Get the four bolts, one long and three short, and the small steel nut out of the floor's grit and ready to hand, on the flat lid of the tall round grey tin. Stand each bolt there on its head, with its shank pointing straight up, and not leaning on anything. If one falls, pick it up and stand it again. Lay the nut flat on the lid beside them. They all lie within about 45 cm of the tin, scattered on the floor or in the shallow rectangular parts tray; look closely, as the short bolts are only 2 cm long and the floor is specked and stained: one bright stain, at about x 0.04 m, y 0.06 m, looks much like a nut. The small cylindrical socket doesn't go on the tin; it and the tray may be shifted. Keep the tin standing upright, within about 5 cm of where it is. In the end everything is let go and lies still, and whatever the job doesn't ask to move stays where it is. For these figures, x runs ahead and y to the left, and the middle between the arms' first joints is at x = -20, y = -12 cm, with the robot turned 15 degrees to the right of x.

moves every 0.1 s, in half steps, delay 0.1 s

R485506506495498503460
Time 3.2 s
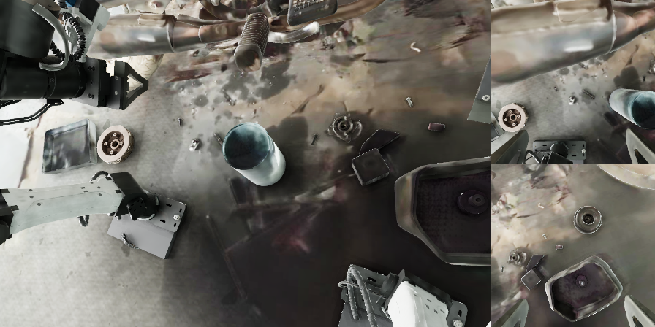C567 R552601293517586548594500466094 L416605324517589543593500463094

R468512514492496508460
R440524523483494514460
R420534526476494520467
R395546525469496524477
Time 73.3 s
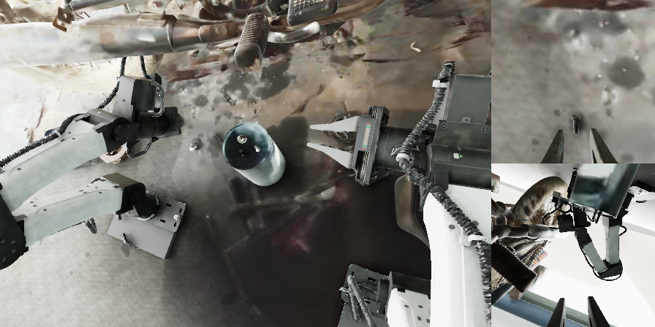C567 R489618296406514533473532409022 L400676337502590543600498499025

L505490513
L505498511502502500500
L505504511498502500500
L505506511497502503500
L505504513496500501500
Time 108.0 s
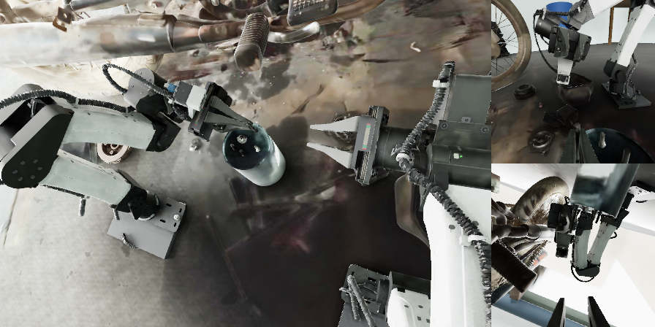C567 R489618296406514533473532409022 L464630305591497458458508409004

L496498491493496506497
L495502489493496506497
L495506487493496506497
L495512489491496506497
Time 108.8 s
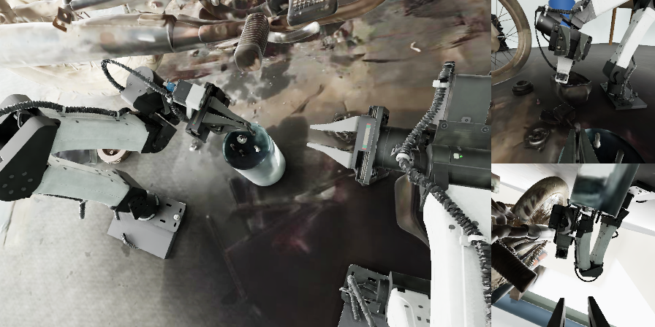C567 R489618296406514533473532409022 L463629305591498459459503409004

L498506490
L498506490
L497506488
L498504490
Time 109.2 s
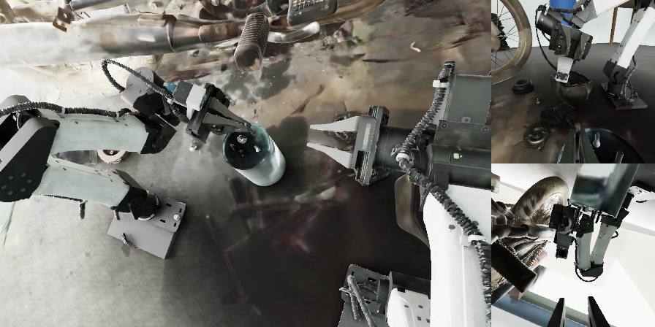C567 R489618296406514533473532409022 L463630304591498460460502409004

L498504492
L497504495
L496504493
L496504493
L498504492
L499502494
L499502494
L498502492
L497502495
L499502494
L498502492
L499502494
L499502494
L499502494
L499502494
L498502492
L497502495
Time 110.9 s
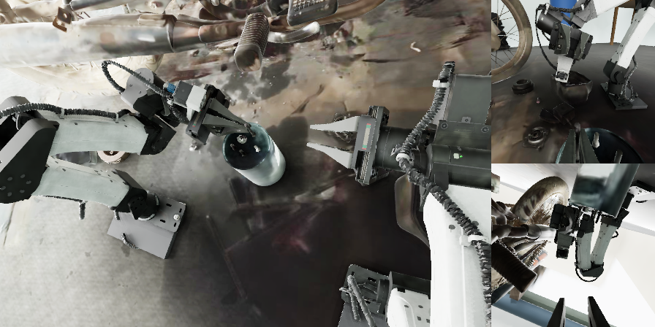C567 R489618296406514533473532409022 L463630304592499460460502408004

L497502497
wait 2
L500504498
L500506498
L500506500498500500497
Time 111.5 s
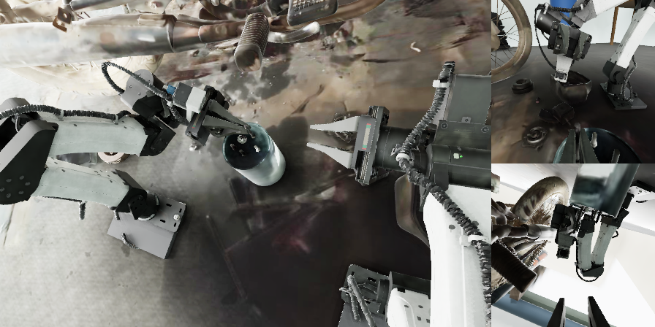C567 R489618296406514533473532409022 L463630304592499460460502408004

L500508500
L500508500
L500508500
L502508501
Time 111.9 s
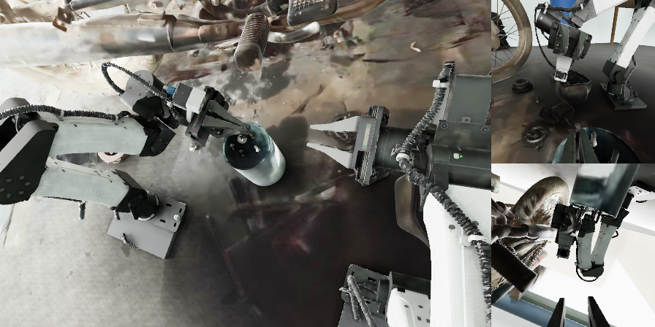C567 R489618296406514533473532409022 L463630304592499460460502408004

L502510501
L502510501
L502508501
L500506500
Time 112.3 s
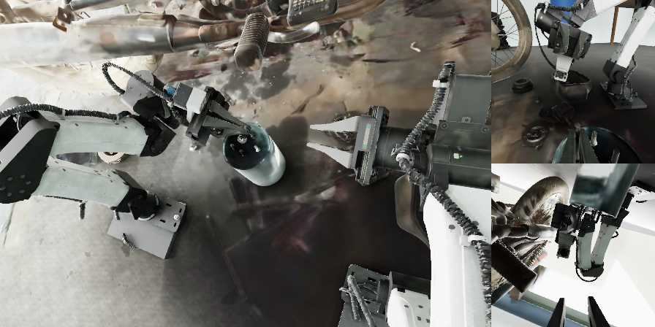C567 R489618296406514533473532409022 L463630304592499460460502408004

L500506500
L500506500
L500506500
L500506500
L502506500
L502504501
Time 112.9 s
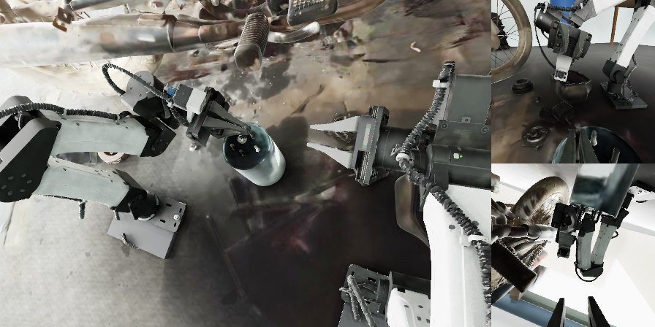C567 R489618296406514533473532409022 L463631304592498460460503408004

L500504500
L500504500
L500504500
L500504500
L500504500
L500504500
L500504500
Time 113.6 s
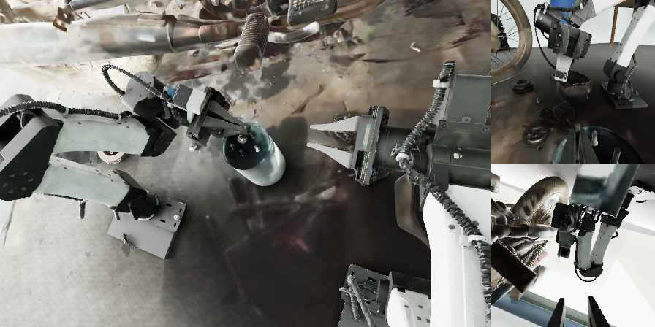C567 R489618296407514533473532409022 L463631304592498460460503408004

L500504500
L500504500
L500504500
hold
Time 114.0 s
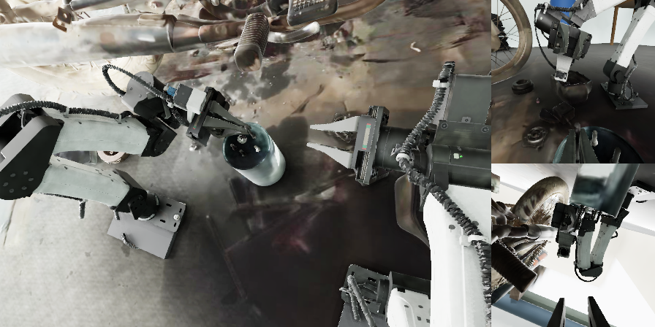C567 R489618296407514533473532409022 L463631304592498460460503408004

L500504500
hold
L500500500500500500497
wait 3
L500500500500500500518
L500500500500500500518
L500500500500500500514
L500496500
L500494500
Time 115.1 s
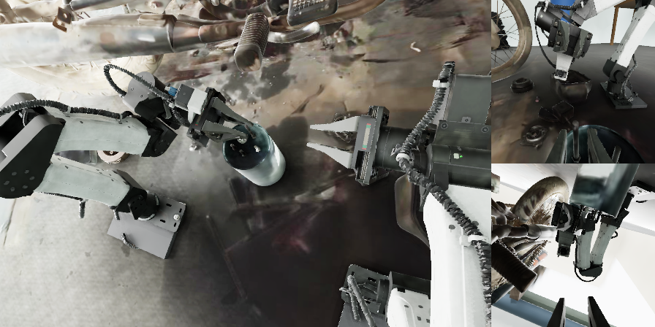C567 R489618296407514533473532409022 L463631304592498460460501408020

L500494500
L499490502503500497500
L497486503505498497500
L492476508509496494500
L488466509512494491500
L480448513519490485500
L475438516524486482500
L471436515526486481500
